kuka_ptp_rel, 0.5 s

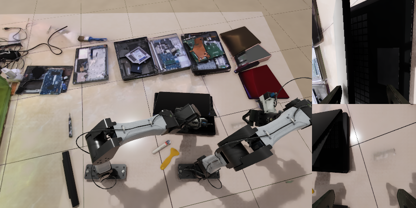R joints -64 93 89 -83 -26 -56, 198 -459 207, 42 16 -89, -7 -97 -21, 85. L joints -65 104 77 -29 -18 41, 240 -167 135, 50 -36 -79, -83 7 -56, 63. Camera -90 -26 904, 47 0 -88, 0 -100 -1

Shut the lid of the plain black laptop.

R: GRIP(85.0)
L: PTP_REL {A1 0.36, A2 3.47, A3 -3.30, A4 1.20, A5 7.67, A6 -3.72}
L: GRIP(61.8)
